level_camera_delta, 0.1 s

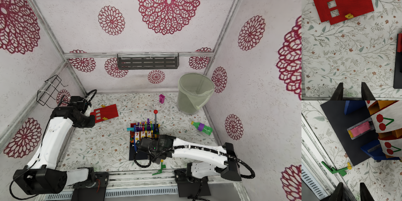R 26 714 218, -11 97 23, 38 -17 91, 26. L -364 651 368, 0 95 31, 100 -1 4, 25. Camera 884, 0 76 65, 100 0 0

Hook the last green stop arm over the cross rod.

R503533466490473494501 L500500500500500500501
